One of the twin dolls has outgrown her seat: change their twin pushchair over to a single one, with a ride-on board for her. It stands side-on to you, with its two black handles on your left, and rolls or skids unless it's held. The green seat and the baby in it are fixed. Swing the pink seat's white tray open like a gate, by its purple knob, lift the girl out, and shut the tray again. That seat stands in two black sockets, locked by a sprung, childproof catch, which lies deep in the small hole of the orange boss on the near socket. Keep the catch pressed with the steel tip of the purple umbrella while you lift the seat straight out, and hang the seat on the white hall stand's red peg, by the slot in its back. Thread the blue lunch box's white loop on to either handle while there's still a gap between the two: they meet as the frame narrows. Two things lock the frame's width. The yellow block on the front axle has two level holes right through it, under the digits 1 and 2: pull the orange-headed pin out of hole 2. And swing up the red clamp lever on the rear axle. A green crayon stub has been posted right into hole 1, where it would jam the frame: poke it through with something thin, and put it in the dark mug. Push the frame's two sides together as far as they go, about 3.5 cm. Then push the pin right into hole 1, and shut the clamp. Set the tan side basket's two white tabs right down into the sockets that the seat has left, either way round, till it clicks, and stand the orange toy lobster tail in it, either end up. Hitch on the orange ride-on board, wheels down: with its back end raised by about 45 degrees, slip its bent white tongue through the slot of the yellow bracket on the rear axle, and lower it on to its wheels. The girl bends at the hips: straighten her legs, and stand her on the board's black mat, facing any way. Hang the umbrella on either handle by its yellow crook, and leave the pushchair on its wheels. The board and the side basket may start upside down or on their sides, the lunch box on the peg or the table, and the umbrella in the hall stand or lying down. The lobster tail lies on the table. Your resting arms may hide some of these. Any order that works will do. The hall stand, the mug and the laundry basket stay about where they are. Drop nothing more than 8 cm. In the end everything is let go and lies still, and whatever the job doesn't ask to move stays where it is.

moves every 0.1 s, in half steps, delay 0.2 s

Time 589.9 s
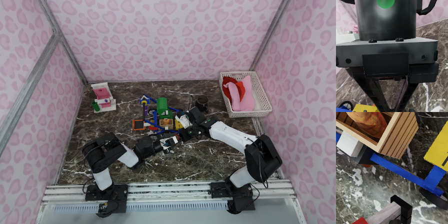C557 R509729361453585524578527556001 L509717356585511552543544421035

L503494500
R512482496 L503494500
R525466496497500500500 L503494500
R533454494 L501494502
R537442495 L501496502
R534442501
R531450501507500499500 L501504502
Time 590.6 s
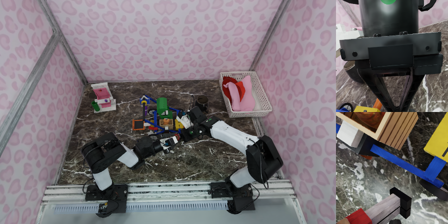C557 R511727359453586520578529555001 L510716356585509551543544421035

R526462500 L500506503
R522470502 L500506503
R518472506 L501506502
R512474508507500499500 L501506502
